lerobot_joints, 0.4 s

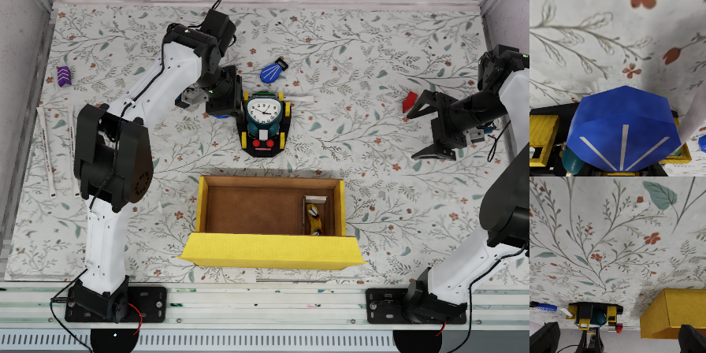R joints -15 112 88 -76 -30 72, 340 -309 101, 0 52 -86, -100 0 0, 91. L joints -23 134 114 -63 19 -114, 424 67 56, 0 -35 -94, 100 0 0, 32. Camera -6 11 867, 31 -1 -95, 1 -100 1
{"right_j1.pos": -15.3, "right_j2.pos": 112.0, "right_j3.pos": 88.0, "right_j4.pos": -75.9, "right_j5.pos": -30.3, "right_j6.pos": 72.4, "right_grip.pos": 100, "left_j1.pos": -22.7, "left_j2.pos": 134.2, "left_j3.pos": 114.2, "left_j4.pos": -63.0, "left_j5.pos": 19.4, "left_j6.pos": -114.0, "left_grip.pos": 35}

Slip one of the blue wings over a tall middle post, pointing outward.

{"right_j1.pos": -15.3, "right_j2.pos": 112.0, "right_j3.pos": 88.0, "right_j4.pos": -75.9, "right_j5.pos": -30.3, "right_j6.pos": 72.4, "right_grip.pos": 100, "left_j1.pos": -22.7, "left_j2.pos": 134.2, "left_j3.pos": 114.1, "left_j4.pos": -62.8, "left_j5.pos": 19.4, "left_j6.pos": -114.0, "left_grip.pos": 23}
